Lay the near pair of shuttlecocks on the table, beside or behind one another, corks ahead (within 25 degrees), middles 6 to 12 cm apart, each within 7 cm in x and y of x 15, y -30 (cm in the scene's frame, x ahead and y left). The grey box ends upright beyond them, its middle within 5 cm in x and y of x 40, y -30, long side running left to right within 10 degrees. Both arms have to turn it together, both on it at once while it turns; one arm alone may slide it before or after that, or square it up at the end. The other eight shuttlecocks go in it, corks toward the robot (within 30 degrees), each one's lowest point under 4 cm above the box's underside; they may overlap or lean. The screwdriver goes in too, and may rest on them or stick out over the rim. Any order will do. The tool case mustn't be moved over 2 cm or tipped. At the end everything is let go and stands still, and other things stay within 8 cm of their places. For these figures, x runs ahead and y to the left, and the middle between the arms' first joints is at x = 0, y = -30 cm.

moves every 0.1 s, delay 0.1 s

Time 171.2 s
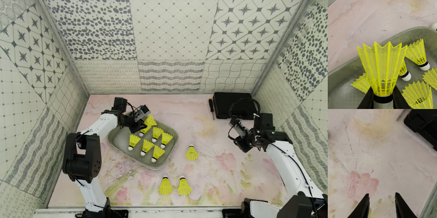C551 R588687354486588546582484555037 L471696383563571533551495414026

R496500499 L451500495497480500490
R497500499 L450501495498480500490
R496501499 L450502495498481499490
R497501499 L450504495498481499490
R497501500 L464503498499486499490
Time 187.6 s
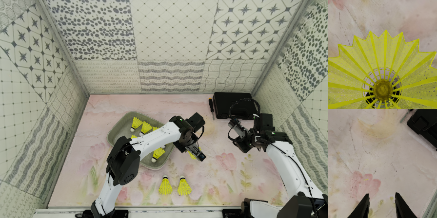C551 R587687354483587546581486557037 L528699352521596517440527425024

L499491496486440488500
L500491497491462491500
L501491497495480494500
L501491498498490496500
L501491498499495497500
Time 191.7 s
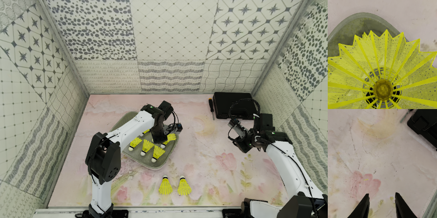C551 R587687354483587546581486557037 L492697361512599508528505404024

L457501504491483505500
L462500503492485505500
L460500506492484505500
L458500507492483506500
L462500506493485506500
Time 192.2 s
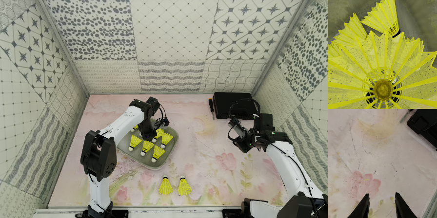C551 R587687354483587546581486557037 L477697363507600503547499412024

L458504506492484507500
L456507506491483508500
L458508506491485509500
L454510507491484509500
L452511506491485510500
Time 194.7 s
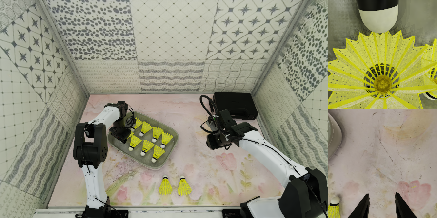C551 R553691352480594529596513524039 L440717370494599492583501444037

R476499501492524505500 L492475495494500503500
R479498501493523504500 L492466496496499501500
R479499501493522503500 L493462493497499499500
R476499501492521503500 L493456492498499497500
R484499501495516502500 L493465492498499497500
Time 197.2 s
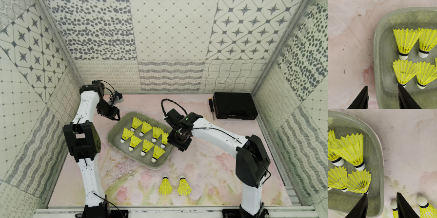C551 R513698351480597511584522451041 L433695393529595514584482449042

L496513503
L496513503
L496513502497501499500
L496513502497501499500
R501502500 L496513502497501499500
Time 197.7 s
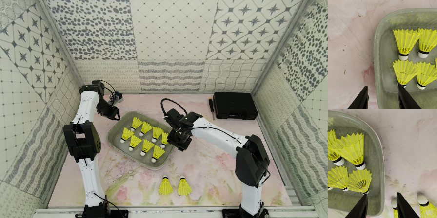C551 R513698351481598510584522450041 L433695394529595515584482449042

L496513501497501499500
L496513501497501499500
L496512500497501499500
L497509500
L497507500
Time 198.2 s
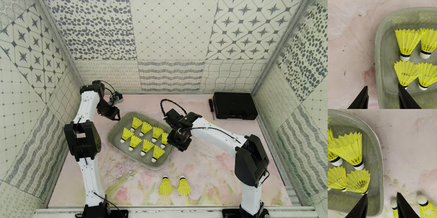C551 R513698351481598509584521450041 L433696394529595514584482449042

L497507500
L497507500
L497508499
L497508499
L497508499
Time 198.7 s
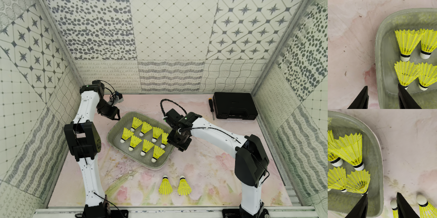C551 R513698351482598510584521450041 L433696395529595514584482448042

L497509499
L497509499
L497509499
L497509499
L497509499
L498507498
L499504498
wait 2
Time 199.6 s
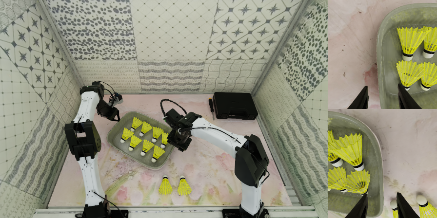C551 R513698351482598510584521450041 L432698394530595512584480449042

hold
R492505489 L500512495500499499500
R484510478 L499526491
R480519472 L502533493
R482525472 L503523502505499501500
R490526487 L504508513509499502500
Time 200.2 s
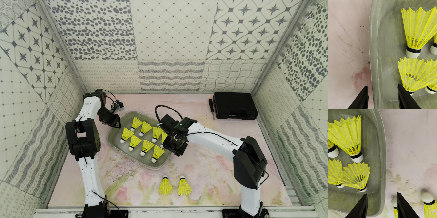C551 R507703343482598509586520452041 L432711389532595505583475451042

R495526498501503500500 L506503514509499502500
R497524504501503500500 L506499512508499502500
R499525504 L506500509506499501500
R500522502 L506497506505499501460
R501519501 L505494504504499501460
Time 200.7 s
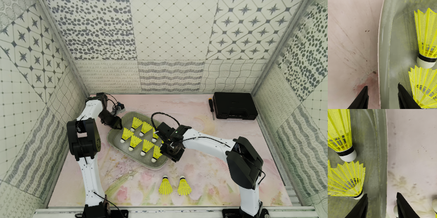C551 R505710343482598510585521451041 L432715392531595510584478450021

R502513500500501499460 L505493503503499501479
R503510499500501499460 L504493501503499501493
R504508498499501499481 L504493501503499501493
R503507498500499499492 L505493501502499500493
R503507498500499499492 L505493501
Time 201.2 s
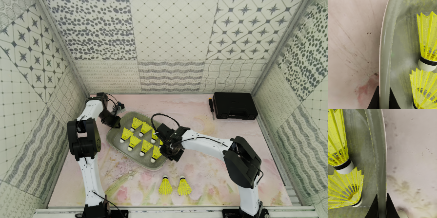C551 R504712344482598511583521449009 L432715392530595511584479450008

R503507498500499499492 L505493501
R511507504500496499492 L509493501502497500493
R518507509500494499492 L512493501502495500493
R529506517500490499493 L518494501502492500493
R538506523499487499493 L524494500502489500493
R540507523499487498492 L526494500502489500493
R542506522499486498492 L529494497502488500493
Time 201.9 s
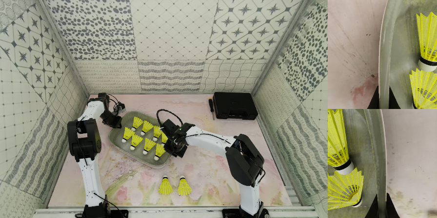C551 R512712351480597509587522457009 L435715392528595514589480458008

R543507520499486498492 L530494495501488500493
R539507516499487498493 L528494494501489500493
R541507516499487498493 L530494492501488500493
R542506516499486498493 L531494489501487500493
R537507513499487498493 L528494489501489500493
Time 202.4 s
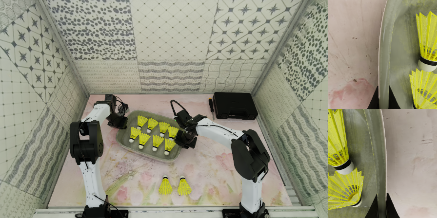C551 R525712360478597506593523470009 L443715390526595519594480471008

R538507514499487498493 L530494487501488500493
R539507515499485498493 L530494485501487500493
R532506512499487498493 L525494486501488500493
R534507513499486499493 L528494484501487500493
R536507514499485499493 L530494480501486500493
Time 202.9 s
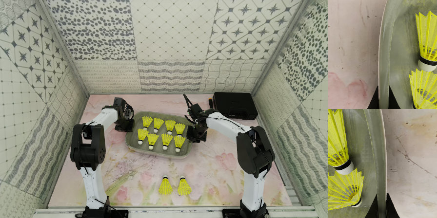C551 R538712367477597503596523483009 L453715386523595522597480484008

R529507510499487499493 L524494483501488500493
R531507511499486499493 L528494481501487500493
R533507511499485499493 L530494478501486500493
R529507510499486499493 L528494479501487500493
R524507507499488499493 L523494483502489500493
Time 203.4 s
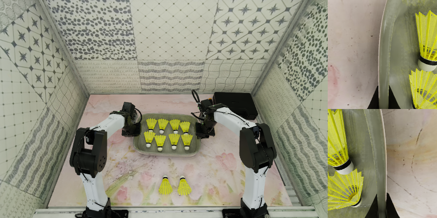C551 R550712373477597500597523498009 L463715378519595525598480500008

R512507502499492499493 L513493491502493500493
R506506500499495499493 L507493495502496501493
R503506499499497500527 L504494498502497501527
R503506499499497500527 L503494498502498501527
R502506499499498500520 L502493499502498501521
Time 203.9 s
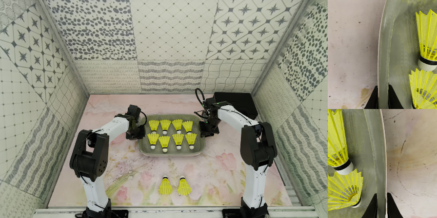C551 R553713374478597499597522503034 L467716375518595525598480504033

R501504498 L500493500
R500503498 L499493500502499501500
R500503498 L499493501503499501500
R500484498500499500500 L496479497503499501500
R501466498502499498500 L493464493503499501500
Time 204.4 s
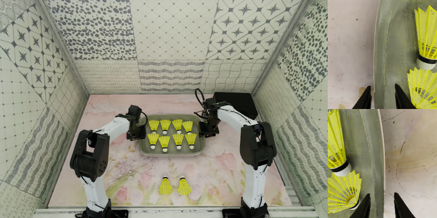C551 R554713374478598499598522503034 L467716375518595524598480504034

R506453510507500494500 L485451487503499501500
R511446519512501491500 L479442486504499501500
R516456527514501489500 L470451483504499501517
R519469530515502487500 L462464480502500502517
R518483525512502489500 L465479480501500502509
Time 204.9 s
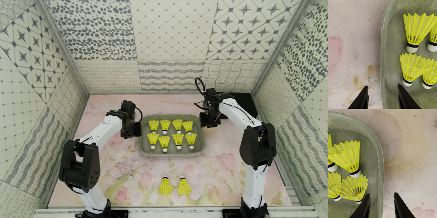C551 R556698385488598515599511505034 L460698370519594527598479505050

R519493527511502488500 L465488477499501502510
R519499533512502488500 L464491475499502502510
R517502534512501489500 L467491478500503502506
R518504538514501489500 L479492485501503502500
R519503542516501488500 L491495491502503502500
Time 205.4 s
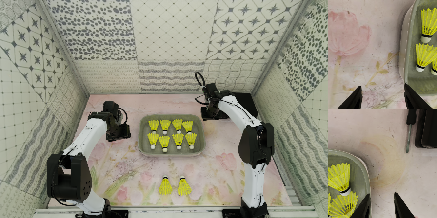C551 R562697395503596527600496503034 L447694363518595526598479507059

R517500538515501490500 L498499495501503502500
R519501542515501490500 L499499496
R520500543515502490500 L499498498
R521501544515502490500 L498498498
R520503539514502491500 L498498499
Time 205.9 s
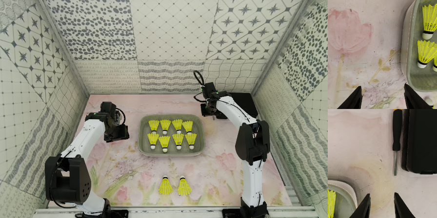C551 R567699408515589542599483501034 L447694362519595525598479505059

R517504533511501492500 L498498499
R515503528510501494500 L498498499
R513503524508501495500 L498498499
R512502521507501496500 L499498498
R511501518507501497500 L499498499
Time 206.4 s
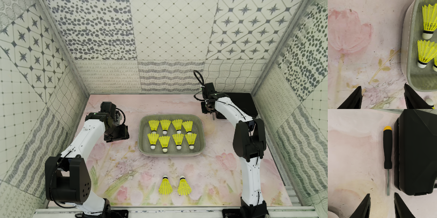C551 R570702416521584550597476499034 L447694362519595525598479505059

R510501517506501498500 L498498499
R510501516506501498500 L497498500
R510504515505501498500 L498498500
R509504514504501498500 L498498500
R508502511503500498500 L498498500
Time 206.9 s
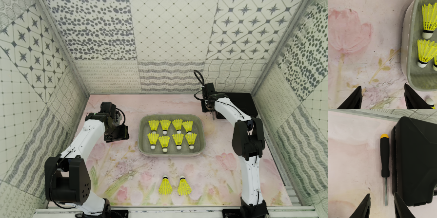C551 R572703420523581553597474497034 L447694362519595525598479505059

R507499509503500499500 L498498500
R507498507503500499500 L498498500
R506498507503501499500 L498498500
R507498506503501500500 L498498500
R506498505 L498498500
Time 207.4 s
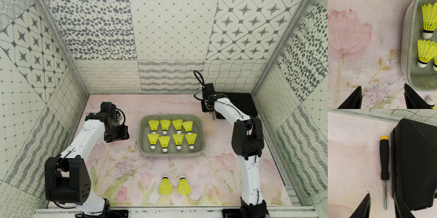C551 R572703421524581554596473498034 L447694362519595526598479505059

R506499505 L498498500
R506499505 L497499500
R506499505 L498501500
R506499504 L498501500
R506499504
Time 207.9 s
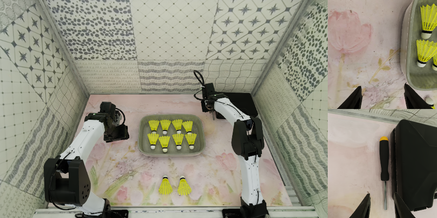C551 R572703421524580554596473497034 L447693361519595526598479504059

R506499504
R506499504
R506499504
R505500504
R503501502
hold
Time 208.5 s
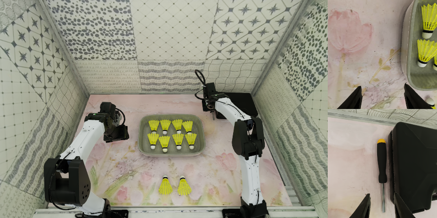C551 R573702422524579556596474496034 L446694361518595526598480504060

R500502500
R500502499
R500502499
R500503499
R500503499
R500502499
R500503499
R500503499
R505516503499505496500
R511529508498511493500
R510529508498511493500
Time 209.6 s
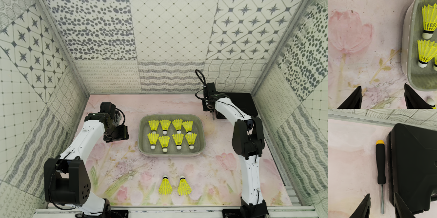C551 R575705424528578555595471493034 L446693362518595527598480504060

R511529509498509495500
R512524508499507497500
R509517513501505498500
R507518514501504499500
R505518513501503500500
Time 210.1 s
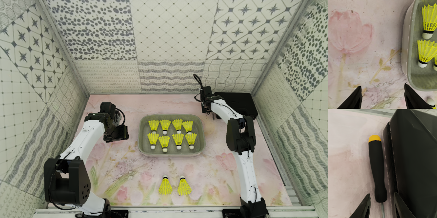C551 R578716428535578552593466487034 L446693362518595527598480504060

R503517511
R503515507
R503515504
R502514500
R502514498
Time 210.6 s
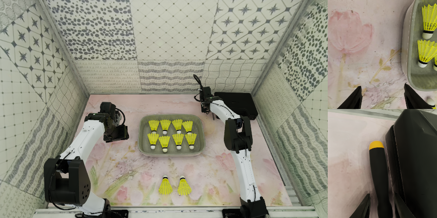C551 R578718432536577554593467486034 L446693362518595527598480504060

R502514497497502500475
R502514496497502500475
R501513496497501500487
R501512496497501500490
R501512496497501500490
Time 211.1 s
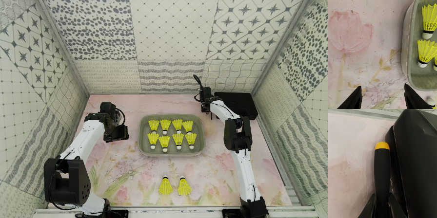C551 R578719432536576553593466485020 L446693362518595527598480504060

R501512495497501500490
R496501489497501500490
R491489483497501500490
R484475474497501500490
R481460466497501500490
R475445465
R473433468
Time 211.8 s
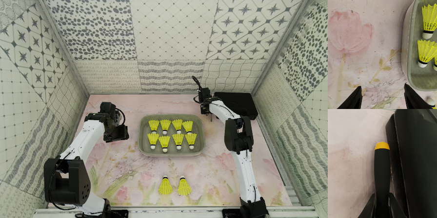C551 R575715424537579549593465487020 L446693362518595527598480504060

R475428470503502501490
R478432468502503500490
R487451475501503500490
R494467483
R500478489
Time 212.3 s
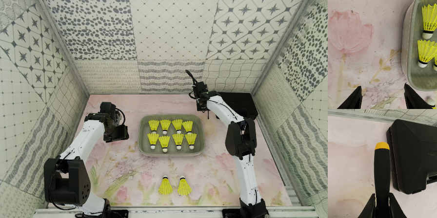C551 R566698417536579550593466487020 L446693362518595527598480504060

R500482492
R500481495503502500490
R500480496503502500490
R500480496503501500490
R500480496503501500490
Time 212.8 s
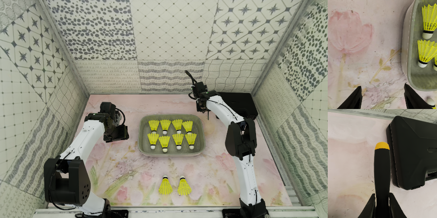C551 R566698416537579549593465487020 L446693362518595527598480504060

R499480497504501500490
R499480497504501500490
R499480497504501500490
R500480497504501500490
R500480497504501500490
R500481497503501500490
R500485497
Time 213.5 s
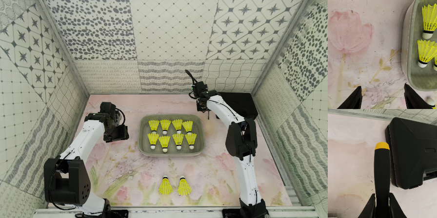C551 R567696416537579550593465486020 L446693362518595527598480504060

R500487497
R500487498
R500487498
R500487498
R500487498
R500487498
R499487498
R499487498
R500487498
R500487498
R492488487497495502490
R485489476491489502490
R480490469486483504490
R475490466484478505490
R473493466483475506490
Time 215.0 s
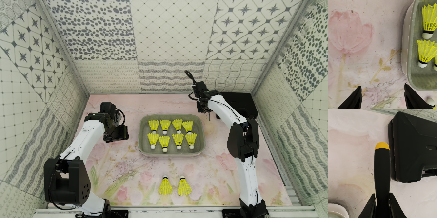C551 R564695410531583546594466499020 L446693362518595527598480504060

R474497465482474506490
R475499467482473507490
R475499467483473508490
R475498467484472509490
R476497467485471510490
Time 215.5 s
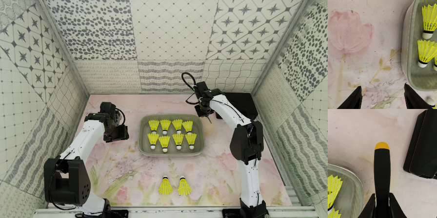C551 R558696401514593535592475531020 L446693362518595527598480504060

R477495468486471511490
R476495469487470511490
R477495469488470512490
R479496468489471513490
R480496468490471514490
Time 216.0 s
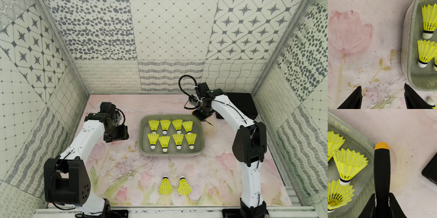C551 R551696393495597523578490562020 L446693362518595527598480504060

R480494468491471514490
R478493469492471516490
R477492468493470517490
R477493467493471518490
R477493466494471518490
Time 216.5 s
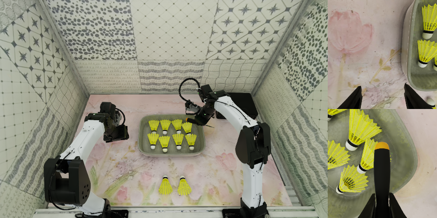C551 R546697386477597511555504583020 L446693362518595527598480504060

R476493465495471519490
R475492463496471520490
R474491462497472521490
R474490462498472522490
R471489462500473524490
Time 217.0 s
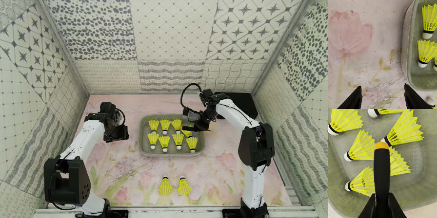C551 R540699375460592496525515596020 L446693362518595527598480504060

R469487461501474525490
R466490458501480521490
R464492456501486517490
R461494455501490514490
R467506465500493512490
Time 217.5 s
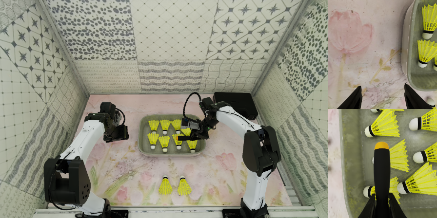C551 R532701361449585487501516599020 L446693362518595527598480504060

R475518478499497510490
R483525488498499508490
R487528493498500507490
R488529496498500507490
R489529493496499507490
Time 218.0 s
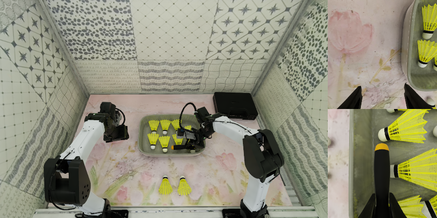C551 R528709357446583490499512599020 L446693362518595527598480504060

R490527492495498506490
R494526490494498503490
R496522489493499501490
R498514488493499501514
R498513487493499500509
